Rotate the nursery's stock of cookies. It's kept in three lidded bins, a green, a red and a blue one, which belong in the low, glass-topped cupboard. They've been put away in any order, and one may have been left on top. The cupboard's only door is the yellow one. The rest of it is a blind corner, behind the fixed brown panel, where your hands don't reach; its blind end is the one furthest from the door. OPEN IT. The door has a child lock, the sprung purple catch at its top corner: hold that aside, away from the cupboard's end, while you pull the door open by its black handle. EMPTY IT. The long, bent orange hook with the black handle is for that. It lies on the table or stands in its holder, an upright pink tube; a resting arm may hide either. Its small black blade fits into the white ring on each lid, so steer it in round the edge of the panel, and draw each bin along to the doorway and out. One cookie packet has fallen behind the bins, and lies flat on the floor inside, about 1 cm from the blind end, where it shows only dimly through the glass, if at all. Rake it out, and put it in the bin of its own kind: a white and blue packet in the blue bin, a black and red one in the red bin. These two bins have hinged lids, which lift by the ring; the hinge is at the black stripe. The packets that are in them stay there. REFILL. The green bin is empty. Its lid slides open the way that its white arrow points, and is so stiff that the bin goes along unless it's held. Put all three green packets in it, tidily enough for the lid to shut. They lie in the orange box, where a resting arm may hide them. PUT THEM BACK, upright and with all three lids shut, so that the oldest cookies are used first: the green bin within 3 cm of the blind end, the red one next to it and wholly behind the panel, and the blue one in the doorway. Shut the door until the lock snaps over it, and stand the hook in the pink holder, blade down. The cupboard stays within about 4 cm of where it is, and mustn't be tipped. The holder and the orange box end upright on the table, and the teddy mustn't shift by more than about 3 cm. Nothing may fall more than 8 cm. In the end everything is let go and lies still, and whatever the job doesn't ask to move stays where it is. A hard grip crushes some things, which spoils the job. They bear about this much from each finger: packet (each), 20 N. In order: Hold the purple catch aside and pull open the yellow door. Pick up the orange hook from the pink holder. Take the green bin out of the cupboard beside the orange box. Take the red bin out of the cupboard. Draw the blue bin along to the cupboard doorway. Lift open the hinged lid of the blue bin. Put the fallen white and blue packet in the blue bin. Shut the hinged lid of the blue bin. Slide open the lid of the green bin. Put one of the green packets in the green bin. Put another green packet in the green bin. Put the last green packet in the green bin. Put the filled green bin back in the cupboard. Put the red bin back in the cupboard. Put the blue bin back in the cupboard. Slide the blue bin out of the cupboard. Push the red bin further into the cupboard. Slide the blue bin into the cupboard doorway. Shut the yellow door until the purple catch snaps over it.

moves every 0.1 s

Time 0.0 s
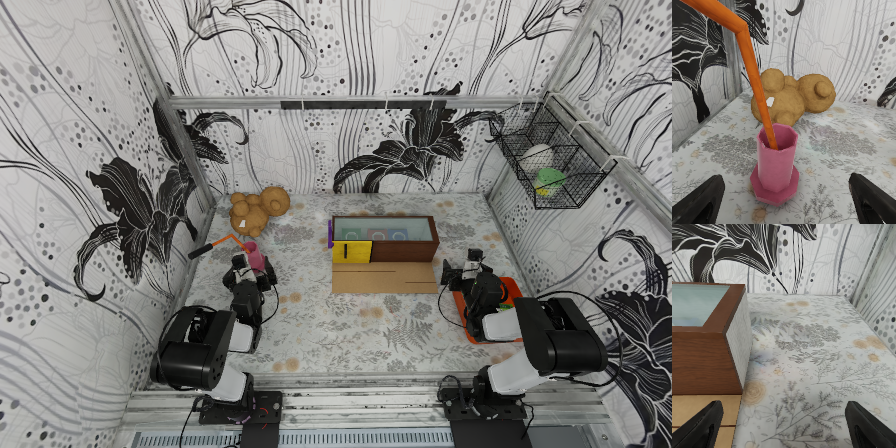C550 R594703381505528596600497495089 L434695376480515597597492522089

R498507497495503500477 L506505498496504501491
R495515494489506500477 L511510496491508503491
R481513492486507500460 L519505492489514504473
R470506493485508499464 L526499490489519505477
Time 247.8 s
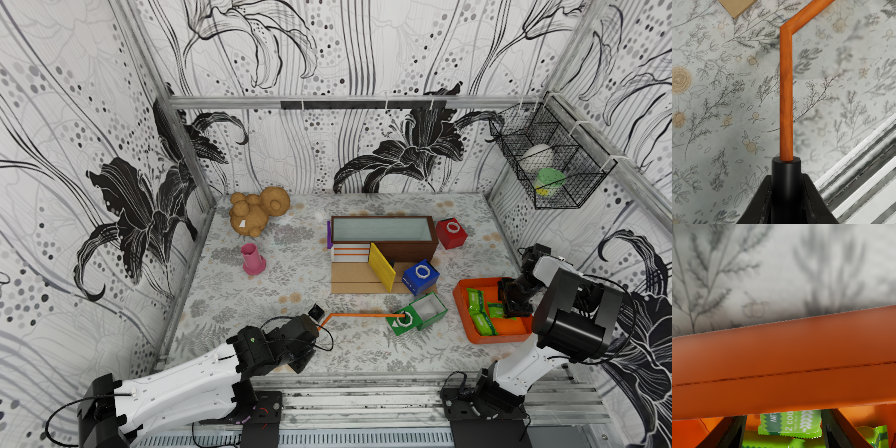C550 R626723350500600503488502401055 L479707318528588539576504435017

R496511494497500502500
R496508495
R496506495498500501495
R496505495498500501495
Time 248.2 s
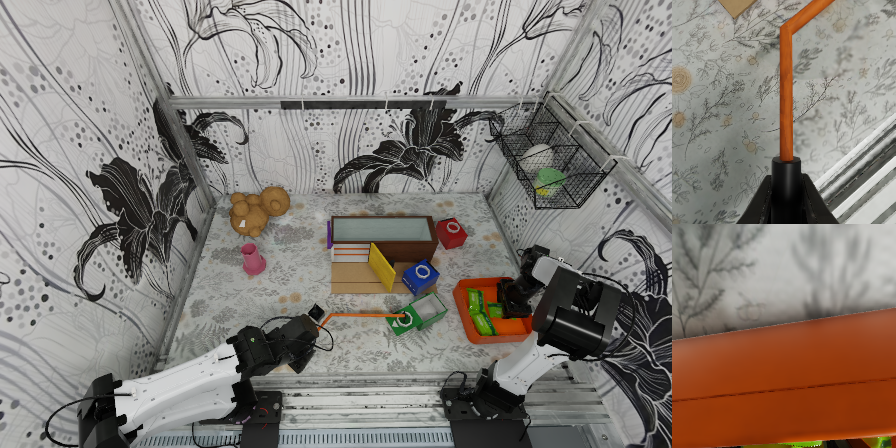C550 R626724350500600502488502401051 L479707318528588539576504435017

R496505494498500501495
R496505494498500501495
R496504495498500501495
R498503497499500501495
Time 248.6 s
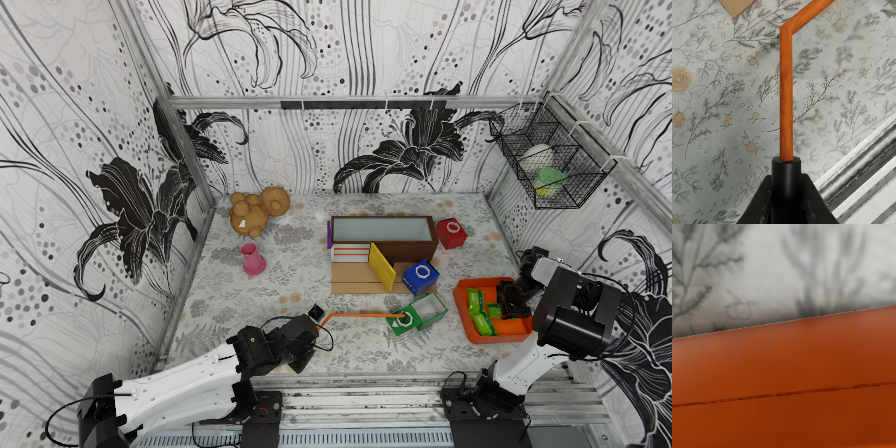C550 R625725349499600501488501401044 L479707318528588539576504435017

R499501498499500500495
R499501498499500500495
R499501498499500500495
R499501499499500500495
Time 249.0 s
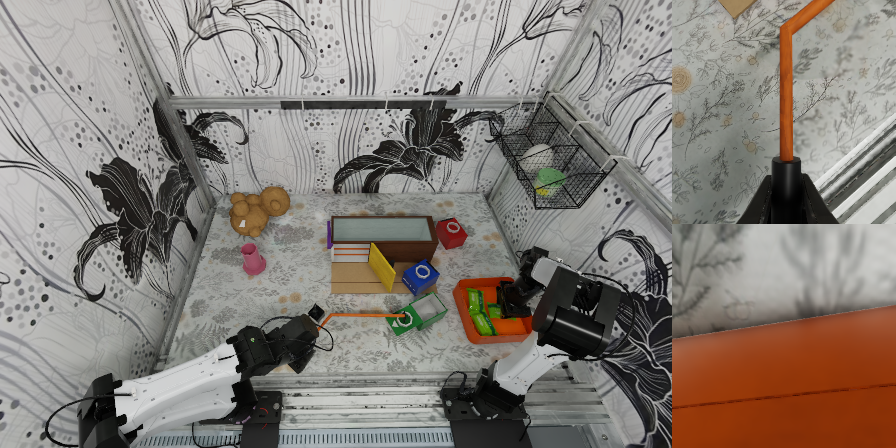C550 R625725349499600501488501401039 L479707318528588539576504435017

R499501499500500500495
R499501499500500500495
R499501499500500500508
hold
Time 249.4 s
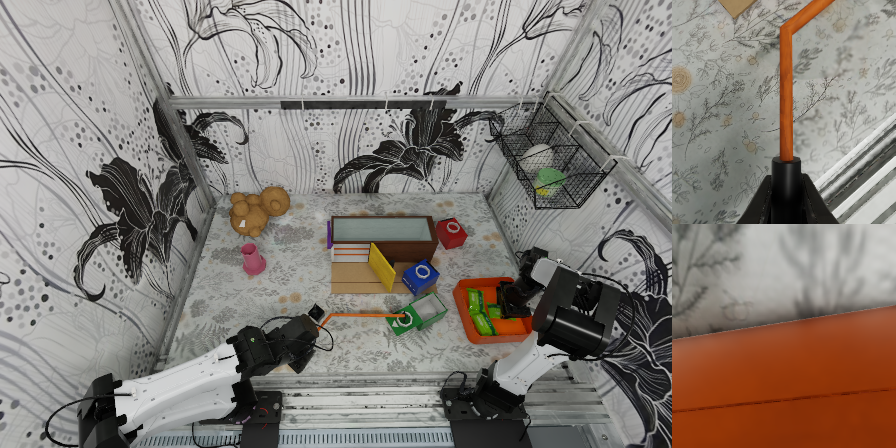C550 R625725349499600501488501401039 L479707318528588539576504436017

hold
R497492495498500501500
R494485491496500502500
R488469491496499502500
R482454493497497502500
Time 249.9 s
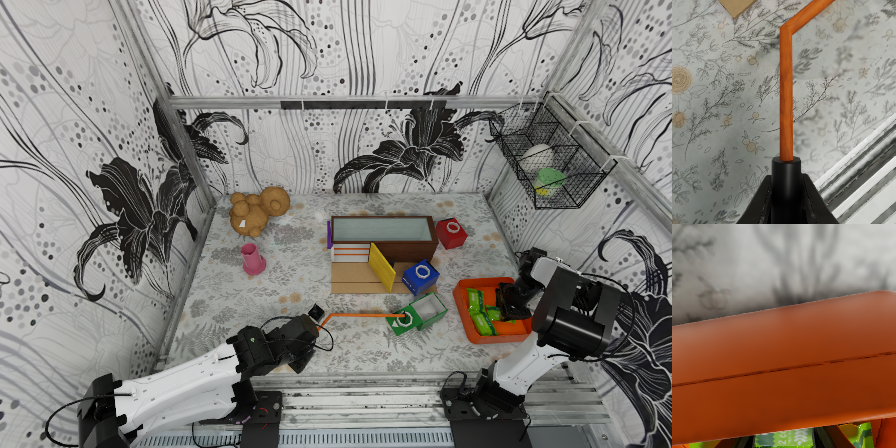C550 R623723346497600496489495401039 L479707318528588539576504436017

R474451500501494500500
R467457502503491499500
R461468500502491499500
R460474499502490500500
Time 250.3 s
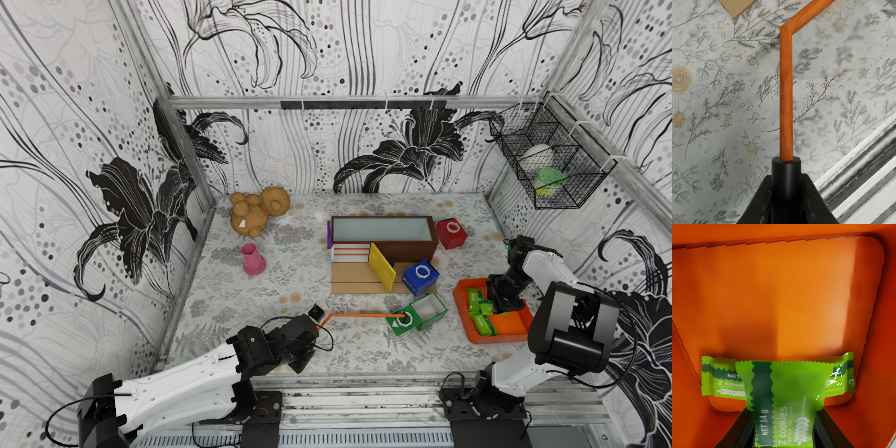C550 R612712347498600497500497400039 L479707318528588539576504436017

R460477500502491500500
R460478500502491500500
R458481500503491500500
R458483502503491500500
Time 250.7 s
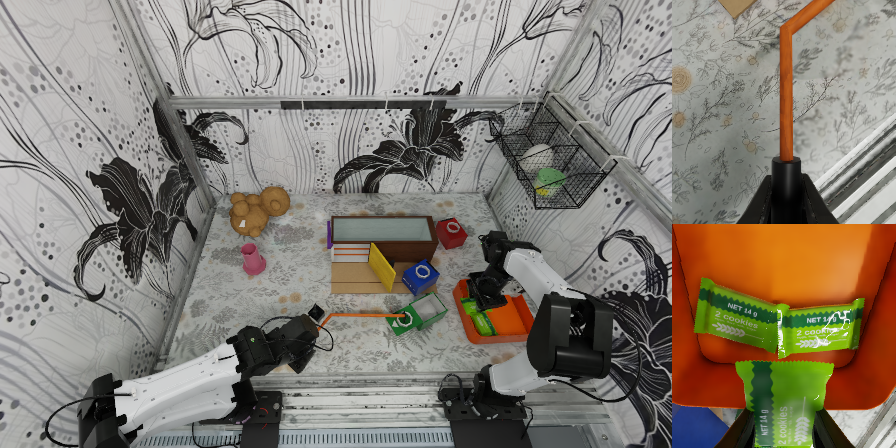C550 R598709347499600496514496401039 L479707318528588539576504436017

R458484503504491500500
R473486503504495500500
R473488505505495501500
R469489506505493501500
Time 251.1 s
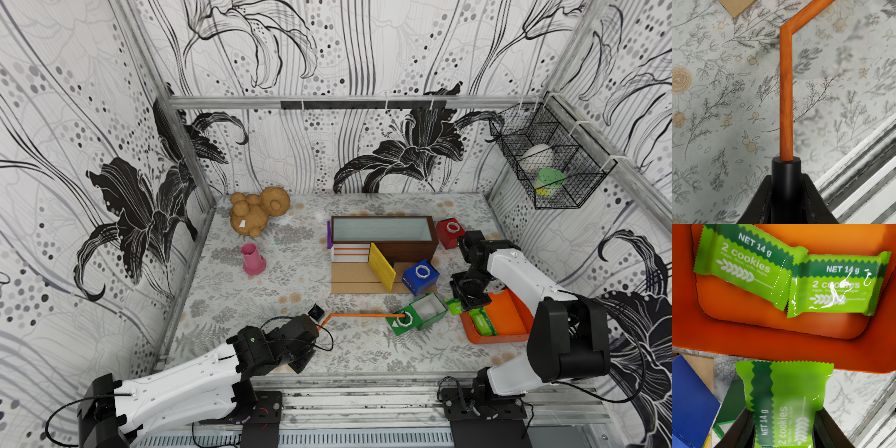C550 R587708346500600496524496403039 L479707318528588539576504436017

R462490507506491501500
R469491508506493502500
R475492509505495502500
R478493510505495502500
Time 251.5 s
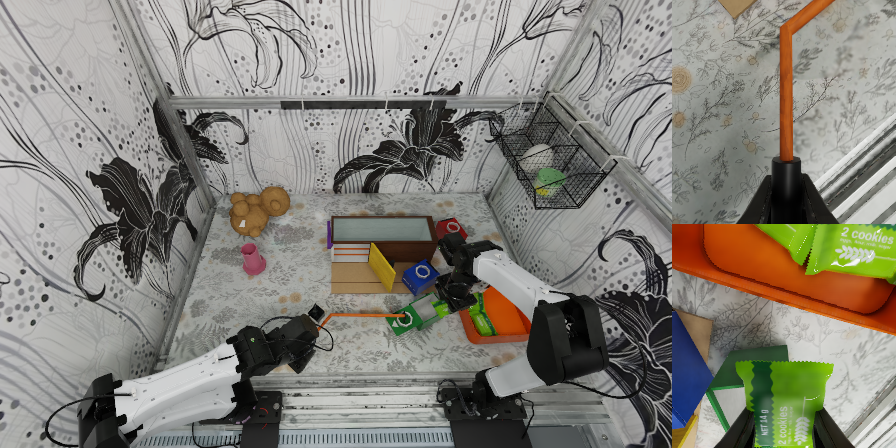C550 R577708345500600496534497406039 L479707318528588539576504436017

R476495510504494502500
R479495510504495502500
R483495510504496502500
R485494510505497502500
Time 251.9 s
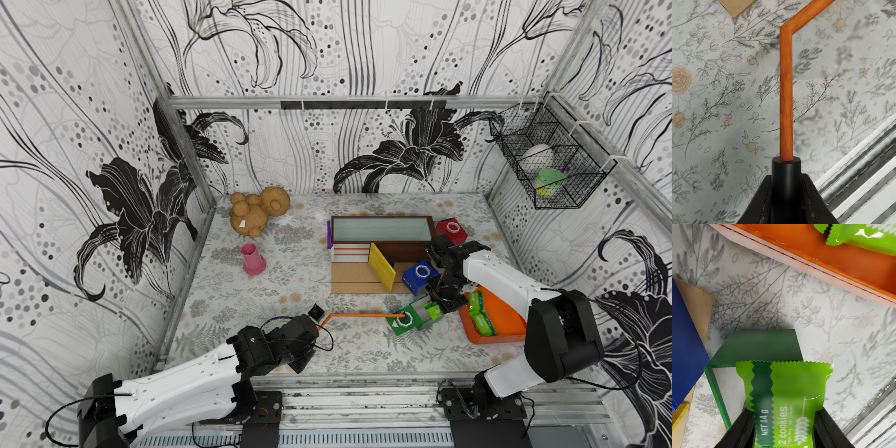C550 R572709345501600496540496408039 L479707318528588539576504436017

R486493510504497502500
R486493510504497502500
R487494510504498502500
R487494510504498502500
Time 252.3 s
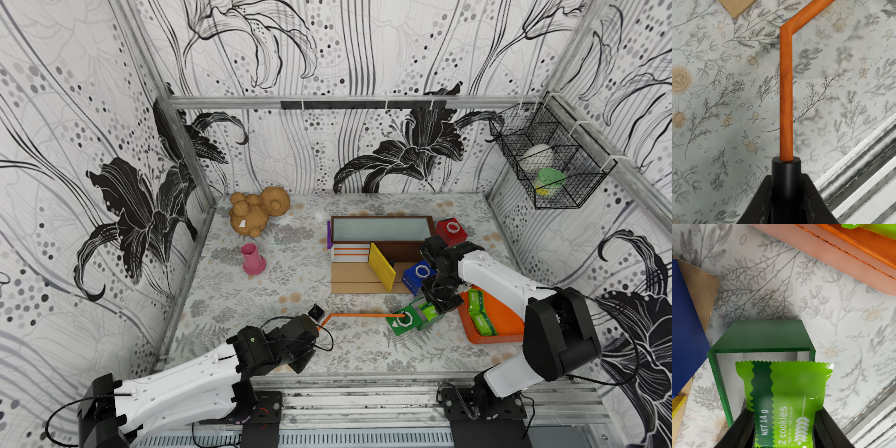C550 R569710345501600496543496410039 L479707318528588539576504436017

R490493510504499502500
R493493510504499502500
R494492510504500502500
R495492510504500502500
R495492510504500502500
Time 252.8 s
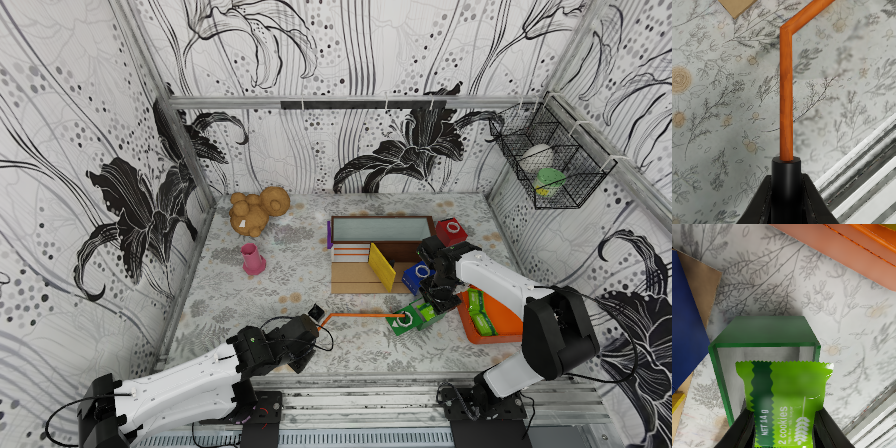C550 R568710345501600496544496410039 L479707318528588539576504436017

R495492510504500502500
R496493509503500502500
R497496505
R499499502
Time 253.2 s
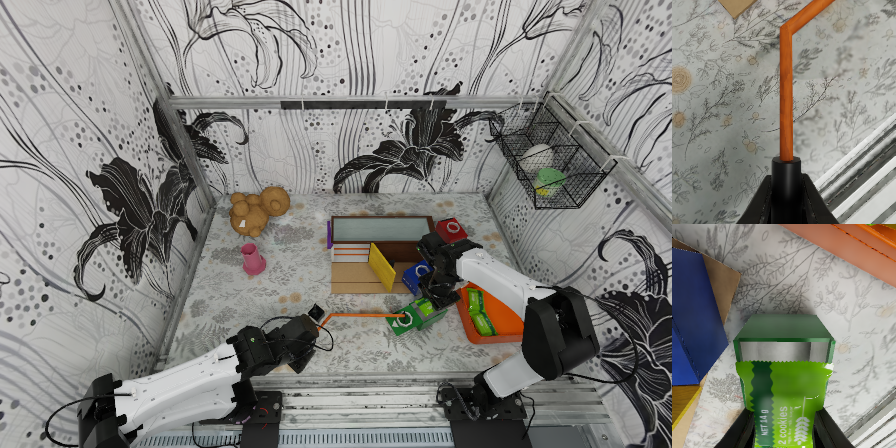C550 R567708347500600500544500410039 L479707318528588539576504436017

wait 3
R499502501500499501500
R499504502501499501500
R500510503
R501515502
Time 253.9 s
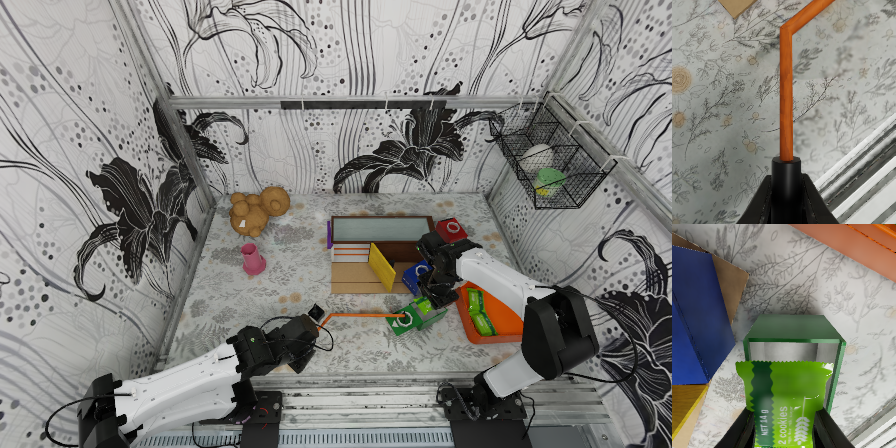C550 R566709349499600502544502410039 L479707318528588539576504436017

R502519498
R503519496
R503514496498499499500
R503511495
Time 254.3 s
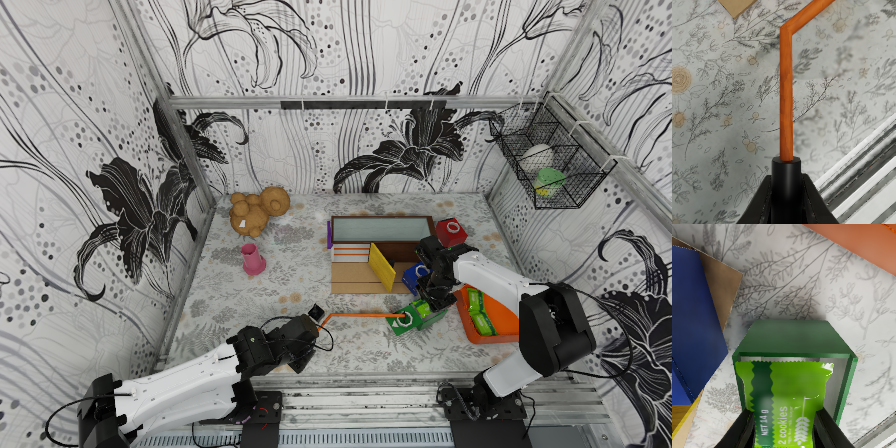C550 R566713348499600501544501410039 L479707318528588539576504436017

R502508495
R503506495
R503505495498499499514
R503505495498499499507
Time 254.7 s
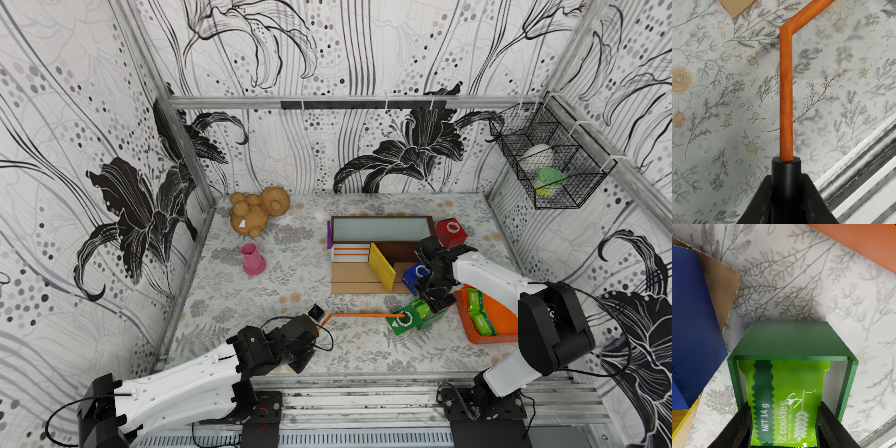C550 R566713348499600501544501410047 L479707318528588539576504436017

R503504495
R504504495
R503504495
R502503496
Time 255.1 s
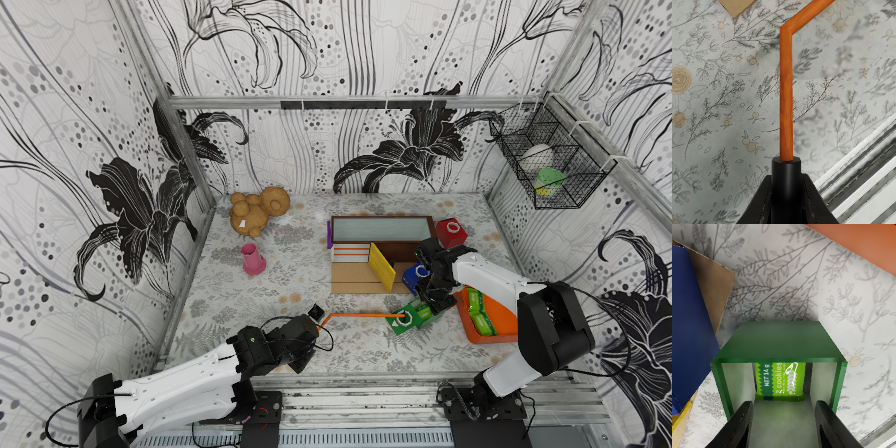C550 R567714347499600500545500411047 L479707318528588539576504436017

R501501498
R503494495498500499500
R505487490496499498500
R506472494497497499505
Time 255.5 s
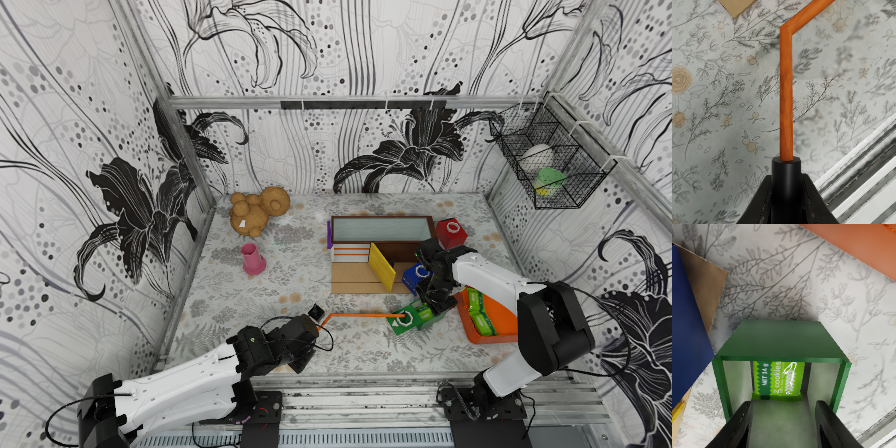C550 R567714346500600497546497411047 L479707318528588539576504436017

R506457500500495500505
R515460508503489501506
R526471509504483501500
R535484505502478500500
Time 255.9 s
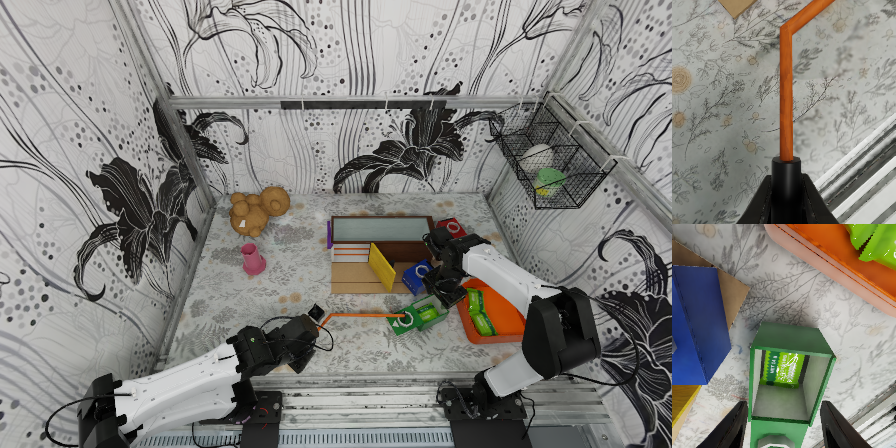C550 R572705349500600499554499416054 L479707318528588539576504436017

R536489505501474500500
R535490507502471500500
R534490508503470500500
R534491509503470500500
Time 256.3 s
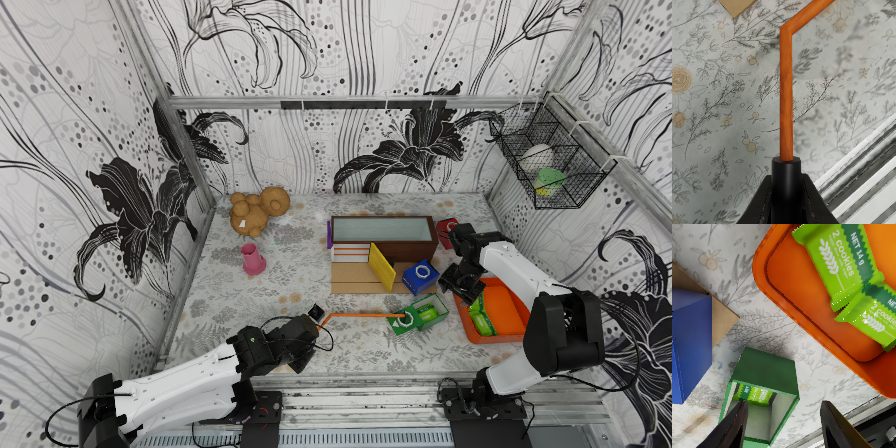C550 R584705351500600497572498430054 L479707318528588539576504436017

R534492510503470501500
R535494512503470501500
R535497513503470500500
R522498511502477500500
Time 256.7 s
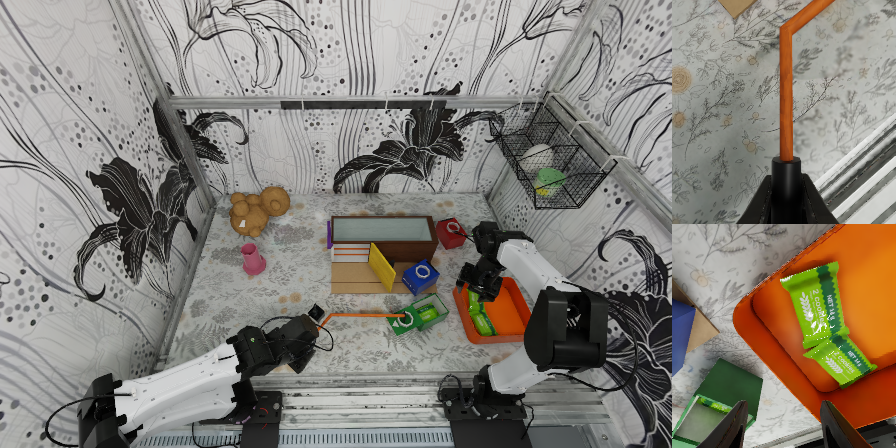C550 R596706352499600497586499450054 L479707318528588539576504436017

R519500512503477500500
R519500515504478500500
R521501516505480500500
R516499515505485500500
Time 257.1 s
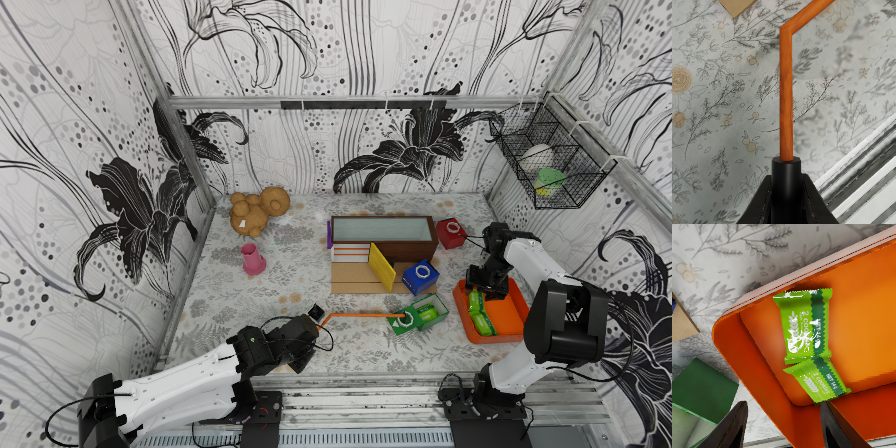C550 R602708353499600496594500467054 L479707318528588539576504436017

R513499514505488500500
R511499513505490500500
R512499513504492500500
R511499512504493500500
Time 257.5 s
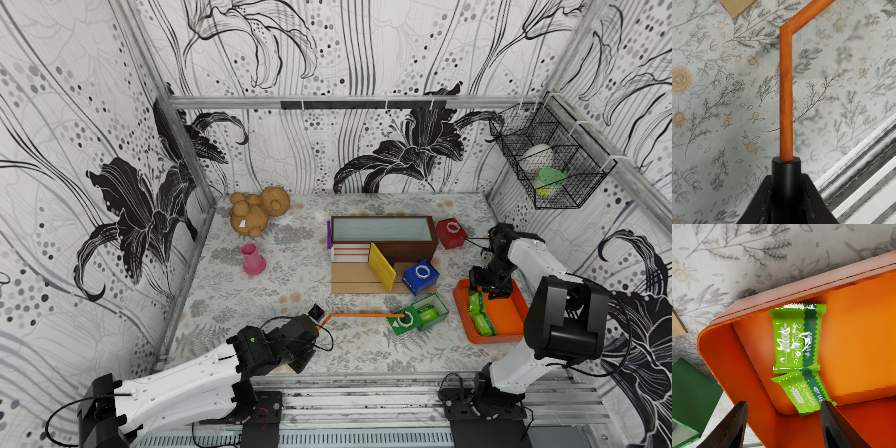C550 R605710354499600496597500476054 L479707318528588539576504436017

R510499512504494499500
R510498512504494499500
R510498511504495499500
R509498511504496499500
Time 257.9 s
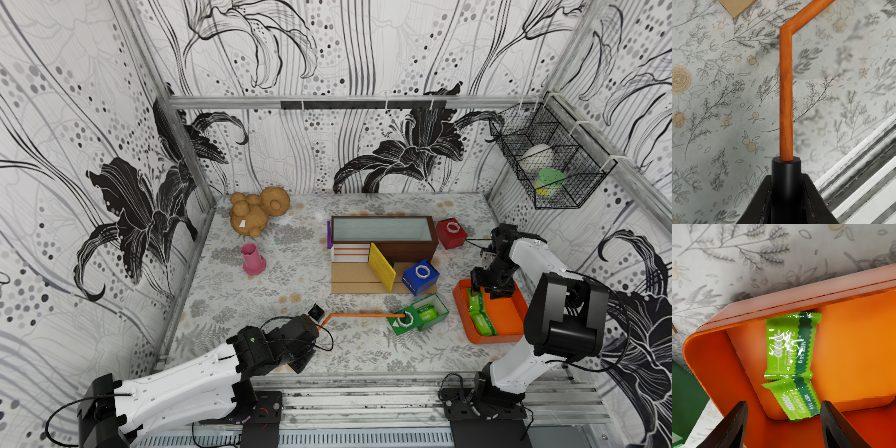C550 R607711355499600496598500482054 L479707318528588539576504436017

R507496510504498500500
R505495510504499500500
R503495509504500500500
R503495509504500500500
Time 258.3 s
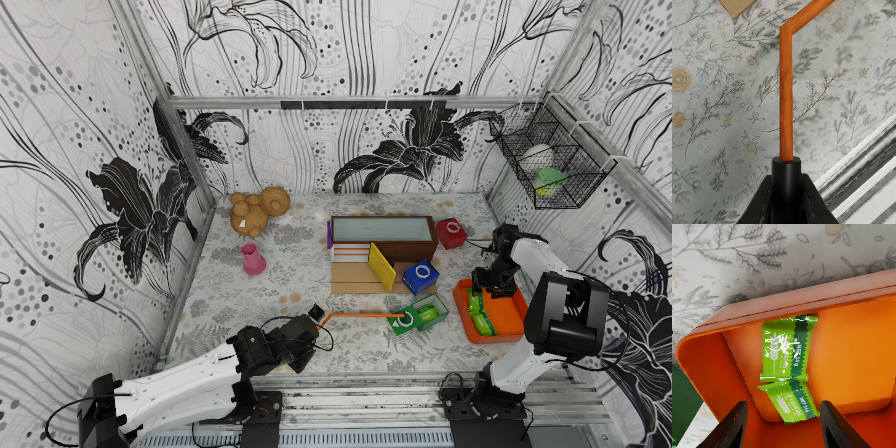C550 R608711355499600497599500484054 L479707318528588539576504436017

R503495509503500500500
R502495508503500500500
R501496506
hold
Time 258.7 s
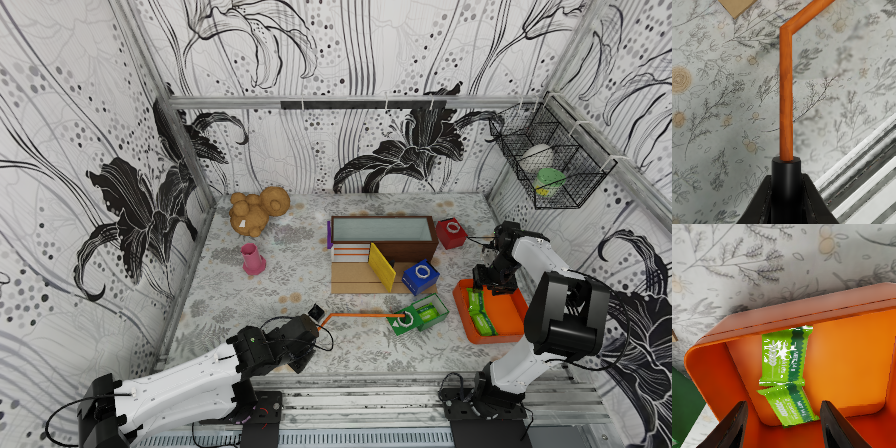C550 R609710357500600499599500484054 L479707318528588539576504436017

hold
hold
R501506505502501500500
R502512510504502499500
R503527510504503499500
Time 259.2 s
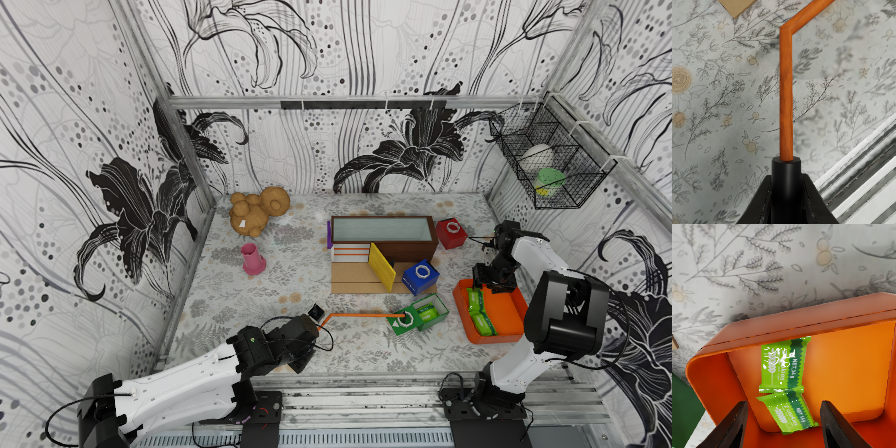C550 R609711360500600502599500484054 L479707318528588539576504436017

R502540506502504500500
R501535501500504500500
R500528499499503500500
R500521498500502500500
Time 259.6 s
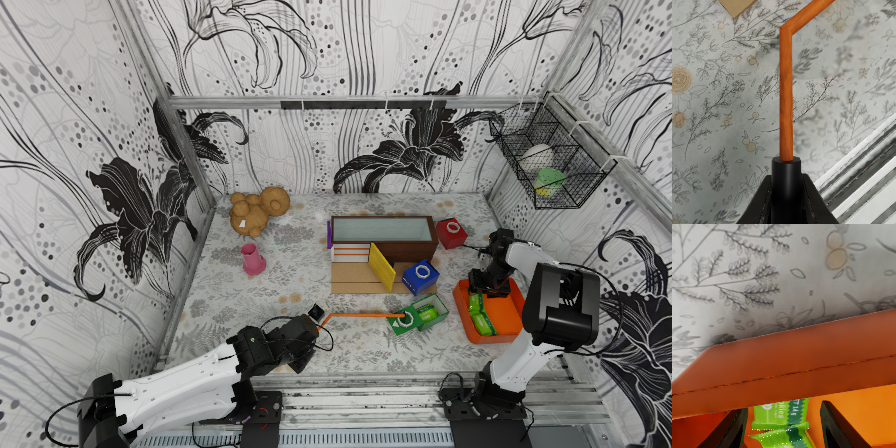C550 R609720360500600502598500483054 L479707318528588539576504436017

R499519494498502501500
R497518490496502501500
R498512491497502501500
R498508492
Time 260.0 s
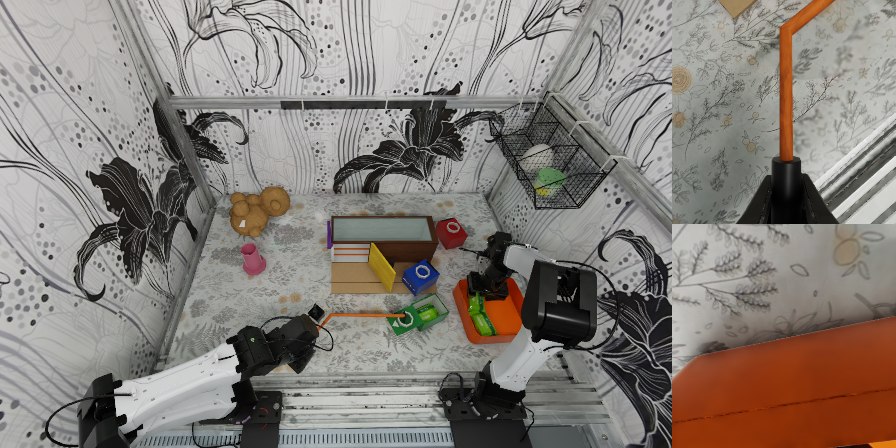C550 R609724360500600501598500482054 L479707318528588539576504436017

R498506493498502500495
R498506493498502501495
R498506492498502501495
R498505493498501501495
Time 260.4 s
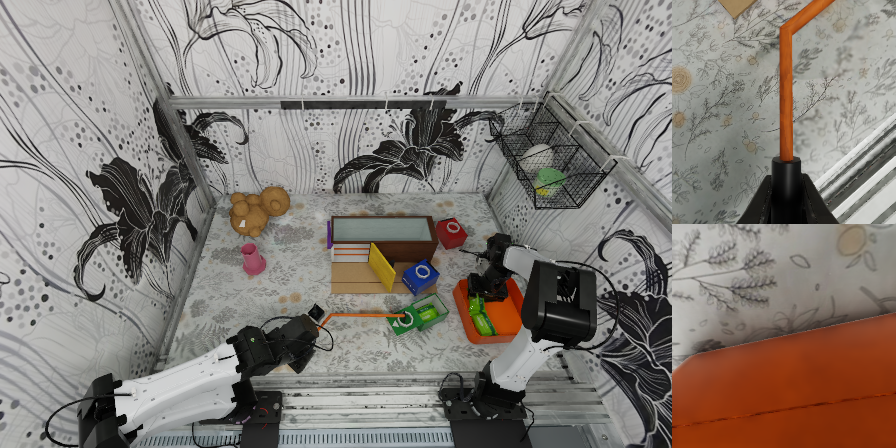C550 R609725359500600500598500482047 L479707318528588539576504436017

R499503496499501500495
R499500499500501500495
R499500500500500500495
R499500500500500500495
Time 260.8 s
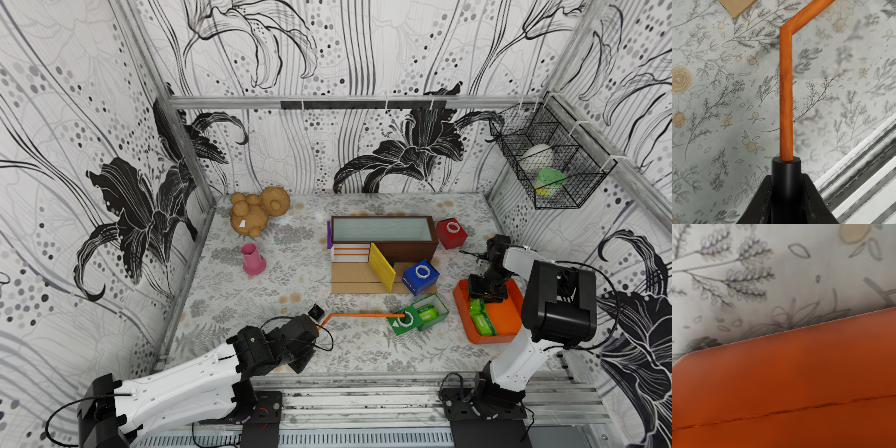C550 R609725358500600499598500481041 L479707318528588539576504436017

R500500500500500500495
R500500500500500500495
R499500500500500500495
R500500500500500500495
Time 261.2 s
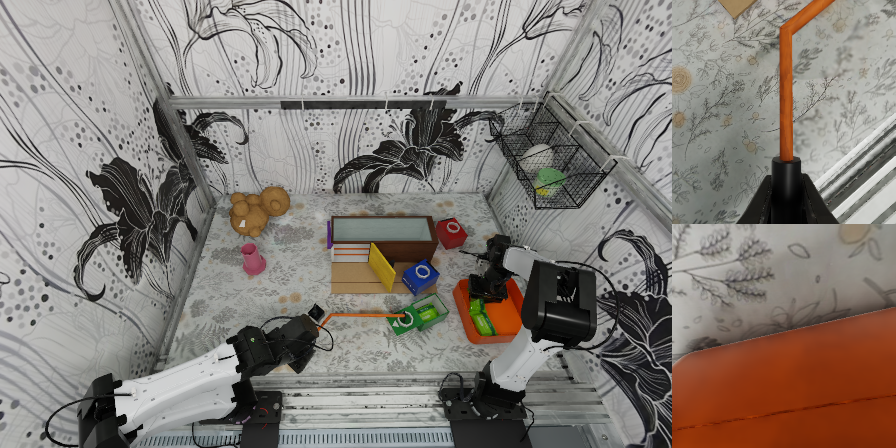C550 R609725358500600500598500480039 L479707318528588539576504436017

R500500499500500500495
R500500500500499500508
hold
R498493495498500501500
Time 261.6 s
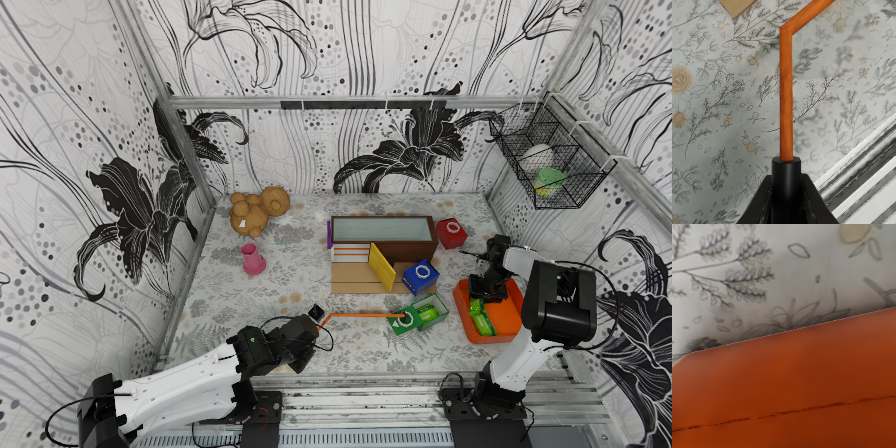C550 R609725358500600500598500480039 L479707318528588539576504436017

R497486490495501501500
R495470492496504501500
R493455496499506500500
R485450499502513499500
